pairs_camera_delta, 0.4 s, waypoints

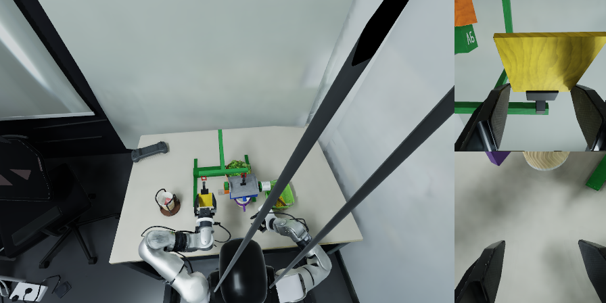R 145 322 971, -49 10 87, 76 -44 48, 66. L -89 178 826, -6 -79 60, -100 5 -4, 53. Camera 1023, -1 -62 -78

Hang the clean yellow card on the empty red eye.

R: position x=-1 y=+0 z=+0 rotation rx=-0.1 ry=+0.2 rz=-0.1 grip=+1 | L: position x=-1 y=-7 z=+5 rotation rx=+0.0 ry=-0.4 rz=-0.7 grip=-41
